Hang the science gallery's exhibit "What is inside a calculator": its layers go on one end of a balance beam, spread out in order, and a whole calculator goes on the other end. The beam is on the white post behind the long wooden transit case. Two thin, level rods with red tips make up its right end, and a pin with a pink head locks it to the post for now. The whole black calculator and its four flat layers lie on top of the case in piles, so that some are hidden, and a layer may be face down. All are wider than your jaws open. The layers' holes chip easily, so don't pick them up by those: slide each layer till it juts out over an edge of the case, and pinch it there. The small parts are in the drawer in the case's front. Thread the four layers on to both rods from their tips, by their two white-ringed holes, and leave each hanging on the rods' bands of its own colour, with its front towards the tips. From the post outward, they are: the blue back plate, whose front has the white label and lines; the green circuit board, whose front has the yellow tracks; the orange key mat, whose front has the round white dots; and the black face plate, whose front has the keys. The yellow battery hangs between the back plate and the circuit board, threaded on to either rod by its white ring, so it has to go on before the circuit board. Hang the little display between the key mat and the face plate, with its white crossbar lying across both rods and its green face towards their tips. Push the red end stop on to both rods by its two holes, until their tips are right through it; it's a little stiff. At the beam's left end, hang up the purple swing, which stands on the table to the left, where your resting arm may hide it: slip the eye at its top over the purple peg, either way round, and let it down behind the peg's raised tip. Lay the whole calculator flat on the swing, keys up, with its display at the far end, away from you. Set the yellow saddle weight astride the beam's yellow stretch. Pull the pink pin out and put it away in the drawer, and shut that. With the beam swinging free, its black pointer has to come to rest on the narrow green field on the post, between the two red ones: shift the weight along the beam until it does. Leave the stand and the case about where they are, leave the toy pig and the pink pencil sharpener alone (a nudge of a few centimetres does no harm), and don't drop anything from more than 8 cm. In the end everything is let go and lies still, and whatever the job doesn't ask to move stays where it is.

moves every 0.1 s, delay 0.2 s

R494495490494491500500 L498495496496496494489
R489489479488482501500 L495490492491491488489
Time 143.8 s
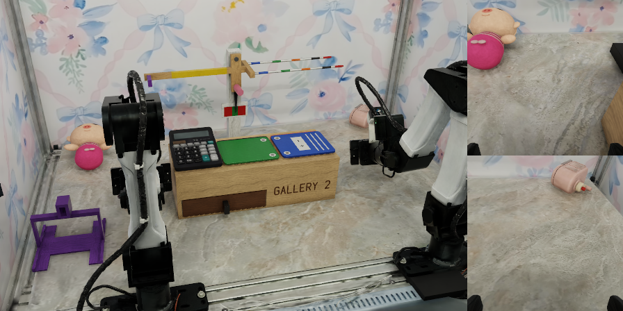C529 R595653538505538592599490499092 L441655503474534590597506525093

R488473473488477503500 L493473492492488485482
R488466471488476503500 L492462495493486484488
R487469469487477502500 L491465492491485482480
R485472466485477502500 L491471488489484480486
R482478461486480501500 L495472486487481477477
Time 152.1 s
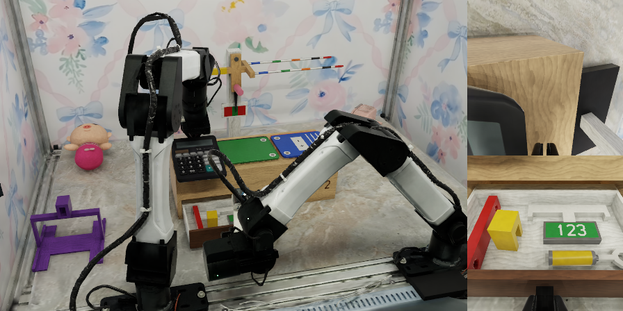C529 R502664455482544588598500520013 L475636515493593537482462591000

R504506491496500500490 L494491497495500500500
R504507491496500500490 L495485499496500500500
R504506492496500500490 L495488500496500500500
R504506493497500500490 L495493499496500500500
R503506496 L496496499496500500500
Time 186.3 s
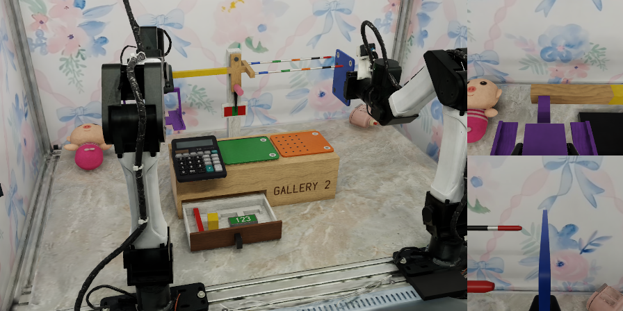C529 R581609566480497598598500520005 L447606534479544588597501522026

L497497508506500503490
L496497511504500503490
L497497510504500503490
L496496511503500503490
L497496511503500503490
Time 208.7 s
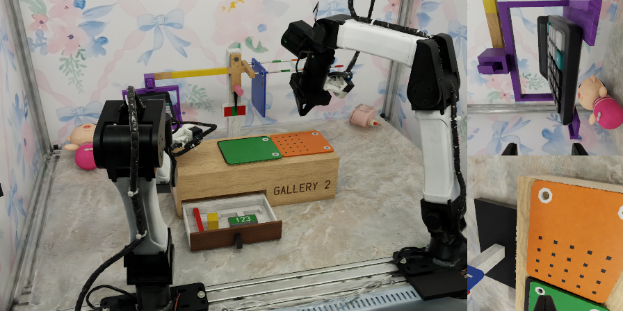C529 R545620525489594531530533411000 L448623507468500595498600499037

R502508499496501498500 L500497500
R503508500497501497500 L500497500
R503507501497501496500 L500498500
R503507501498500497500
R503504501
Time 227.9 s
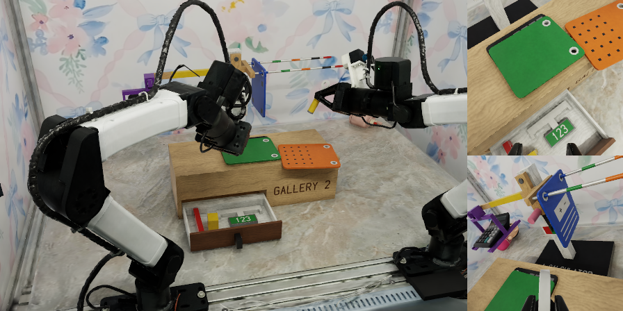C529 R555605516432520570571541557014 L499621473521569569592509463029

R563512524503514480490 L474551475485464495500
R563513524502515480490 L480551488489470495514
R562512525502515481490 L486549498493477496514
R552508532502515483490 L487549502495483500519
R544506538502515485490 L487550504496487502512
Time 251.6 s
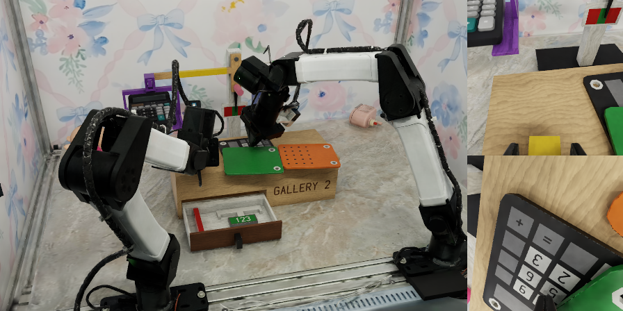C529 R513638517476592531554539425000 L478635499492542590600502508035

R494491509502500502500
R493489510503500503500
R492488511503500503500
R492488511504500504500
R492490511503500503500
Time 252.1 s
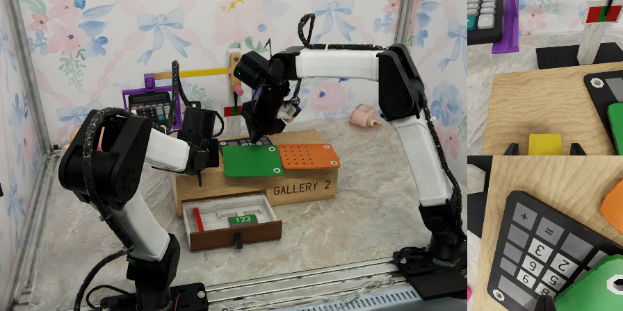C529 R514635516477593530555538425000 L478636499492542590600502508035

R493494510503500503500
R493494510503500503500
R493495510503500503500
R493495511503500503500
R493495511503500503500
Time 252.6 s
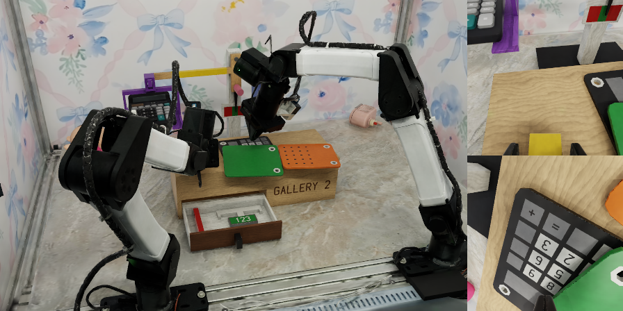C529 R513634516476592530554538425000 L478636498492542590600502508035

R494495510503500503500
R496497508503500502500
R497498506
R498499503
R499499502
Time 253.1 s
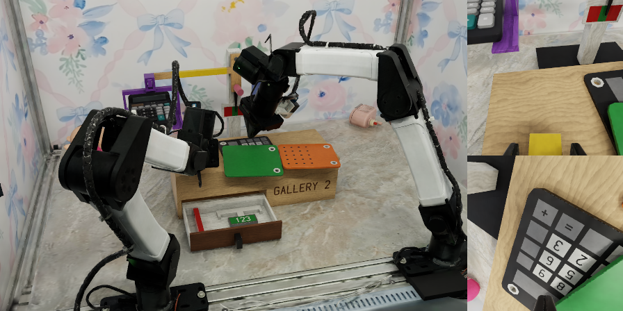C529 R512633518474591532554541426000 L478636498492542590600502508035

hold
hold
hold
R497492499509505505500 L500500500500500500465
R494483496519509511500 L500499500500500500465
R498479486523510514500 L500499500500499500477
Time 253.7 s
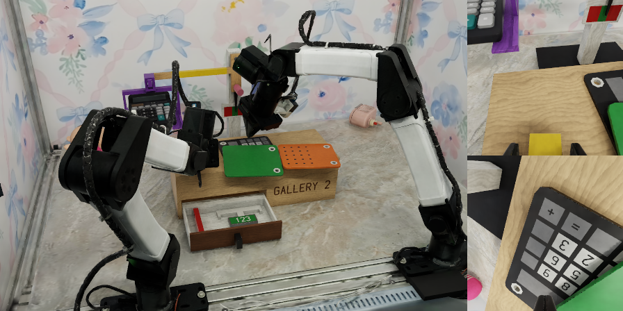C529 R511633519474591533553542427000 L478636498492542590600502508029

R499466477526510517500 L500499500500499500477
R498457477527509519500 L499497498498499501477
R501458480528509519500 L498494496496499502490
R504465480527509516500 L497481496495499502490
R506471478526508514500 L497469497496498502490
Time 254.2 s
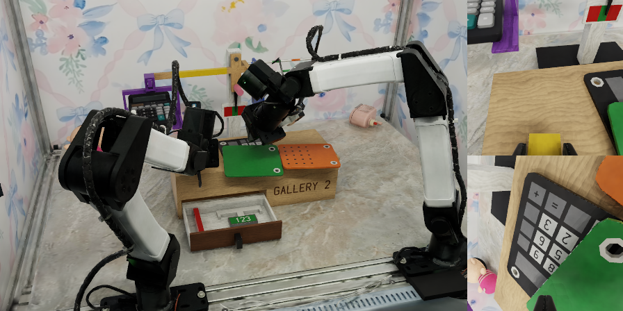C529 R512631510469577555544563437000 L478636498492543590600502508024

R507472477526509514514 L501452504499496501490
R508471477526510515506 L505438510503493499490
R510473473526511517507 L511429517504492499490
R512475468526512519500 L514430520504491499490
R515481463524513521513 L514436524503492499490
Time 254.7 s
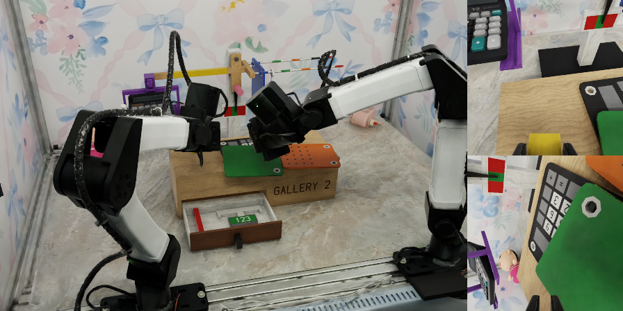C529 R514627498465553577534584458007 L479623498490547587599505509024

R516485461523514523510 L513440527503493499490
R516487465519513523513 L506449532504493499490
R515491469517512520508 L501456536505494498490
R513502472513509516510 L496468540505495498490
R511510473510505512506 L491475544504495498490
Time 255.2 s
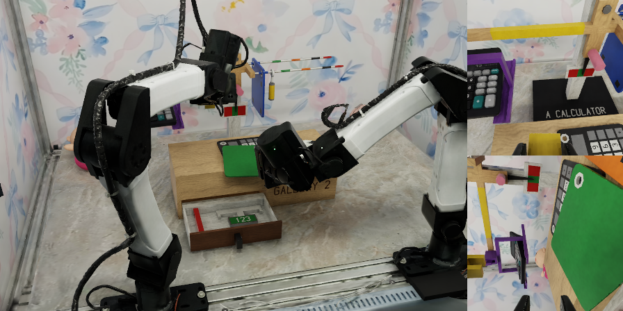C529 R516626482464525590517596480023 L486602509486545588599503514024

R509507482506503509500 L490479548504496498490
R507499491503503507500 L491480550504498499490
R506493498501502505500 L491480550505498499490
R505495499501501503500 L490478550506498499490
R504498499 L493480535506499499490
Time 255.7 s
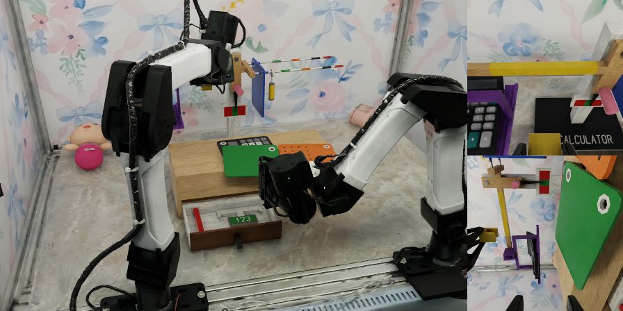C529 R518630473467509594503600491032 L483597527480546587598502521024

R504500499 L497482520505500499490
R504502499 L501483508505501500490
R503502498 L502481506506501499490
R501500498 L502481506506500499490
L502482506506500499490
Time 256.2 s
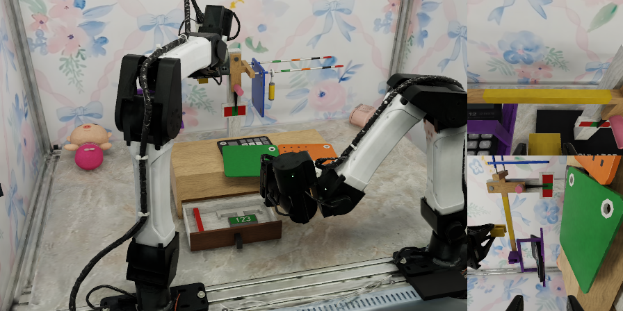C529 R519629473468508594501600492032 L480597536479546586597502523024

L501483506505500499490
L501490505504500500490
L501495504
L500499503
hold
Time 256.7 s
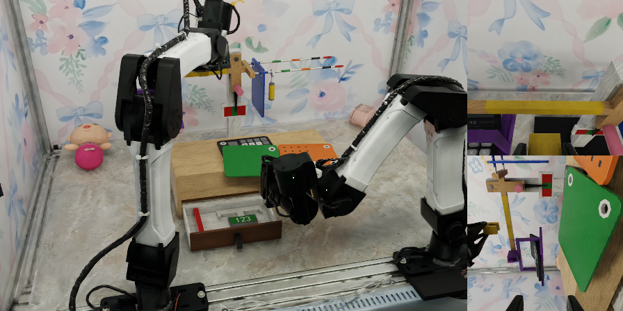C529 R519630472468508594502600492032 L481592537479543588597501522024

hold
hold
hold
hold
hold
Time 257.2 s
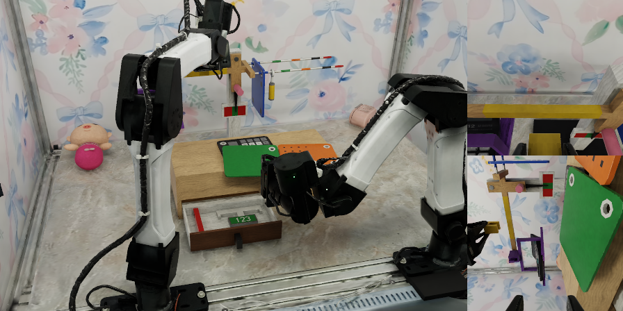C529 R519629472467508594501600492032 L481592538480542589598501522024

hold
R501511506499503501500 L498508505493501499490
R502521512499506503500 L496513510487502499490
R502531517499508503507 L494514516484502498490
R501539520500509502507 L492515515482502497490
R500533522500507501505 L493513514483502497490
R499524522500504502500 L494510514484502496490
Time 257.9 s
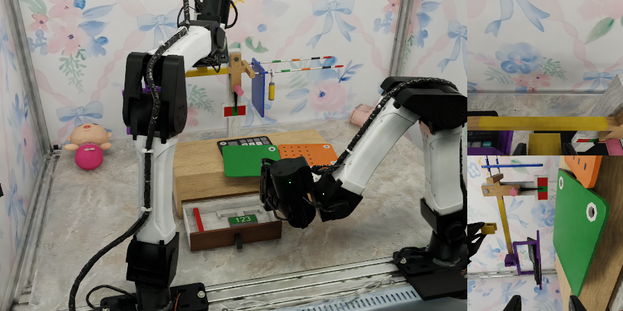C529 R519634474470508595501600492037 L479592544480547586598502522024

R498514522500502502500 L495509513488502496490
R497512523 L496509511491501497490
R496510521500499499492 L497512507493501498508
R496509521500499499492 L498511507495500498500
R496509520500499498488 L500511503496501498500
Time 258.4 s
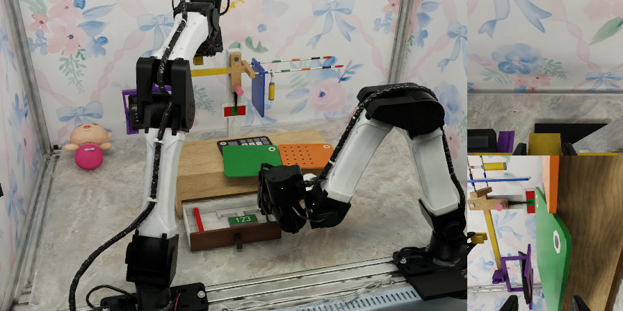C529 R519641482476508597499600492038 L476591553482555582598501521024

R497509520500500498492 L500510501497500498500
R497509514 L500510499497500498500
R497508508 L500511498498500498500
R496507504 L500514498497500498500
R496508503 L500513497498500498500
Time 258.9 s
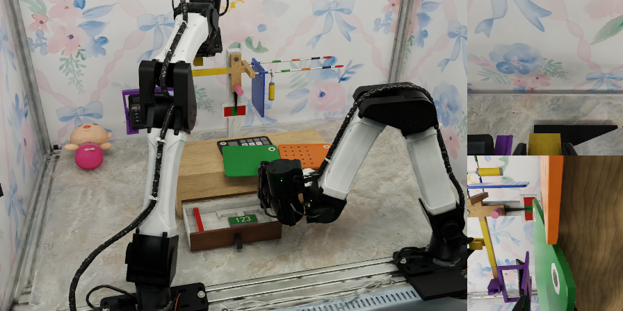C529 R520642489477508597500600492025 L476593556482556581598501521024

R497508503 L501505492
R497508503 L502506488497500498500
R497506503 L503506486496499498500
R498502502 L503507484495499498500
R498499501 L501508482495498498500
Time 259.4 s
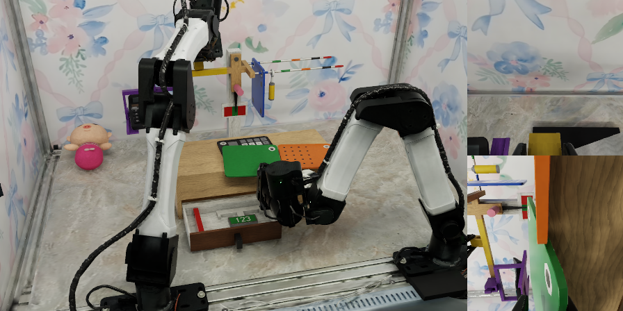C529 R519643489477508597501600492025 L476595557482555582598500521024

R498498500 L502508481495498499500
R499499500 L503509480494498499500
R499499500 L504510480494499499500
L503510482494499499500
L503510484494500499500
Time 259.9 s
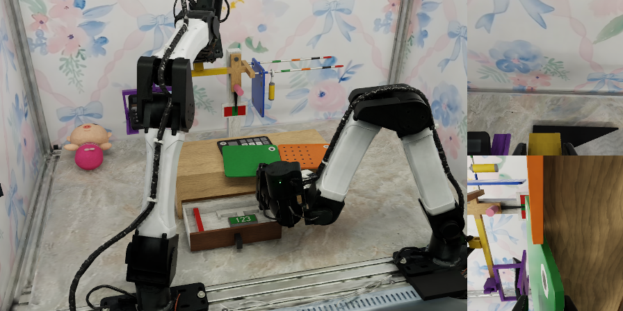C529 R519644489476508597501600492025 L476595555481554582597499523024

L503506489498502500500
L503498494504504500500
L502496492506505500500
L502497492506505501500
L503497491506504501500
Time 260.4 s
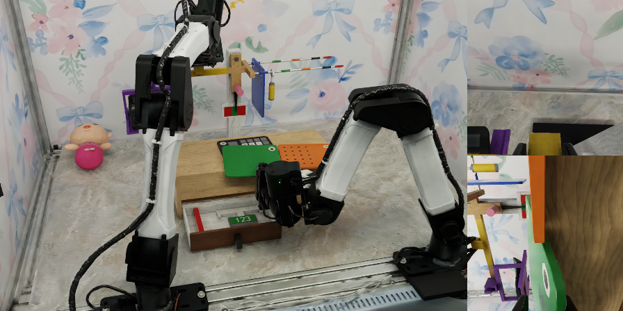C529 R519643489476508597501600492025 L476597554481553582597499523024

L503496491505502501500
L503496492504500501500
L502493492505499500500
L500492494505499500500
L499493495504500500500
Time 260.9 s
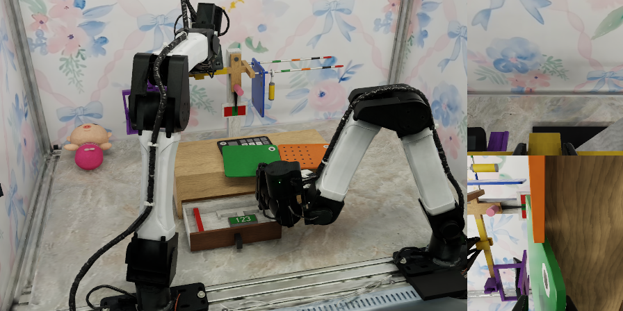C529 R519643489476508597501600492025 L477600553482549585598500521024

L499495496
L498497496
L499497496
L500497496
L501497496
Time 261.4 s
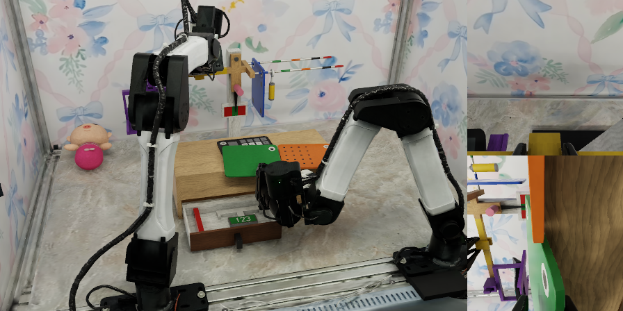C529 R519644489476508597501600492025 L477600553481546587598500521024

L501497496
L500497496
L500497496
L500497497
L500497497
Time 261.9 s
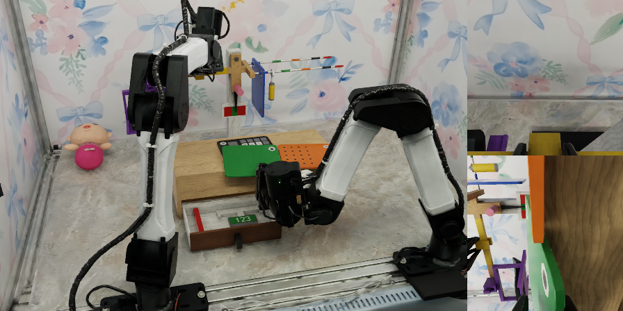C529 R519644489476508597501600492025 L477600553481545587598499521024

L500497497
L500498497
L500498498
L500498498
L500498498
L500498498
L499498498
L500498498
L500498498
L500498498
L500498498
L500498498
R501499500500500500485 L501501499502500501500
R501498500500500499485 L501503499504500502500
R501493500500500500483 L500503500504499502514
R501488500500500500491 L500503500502499502514
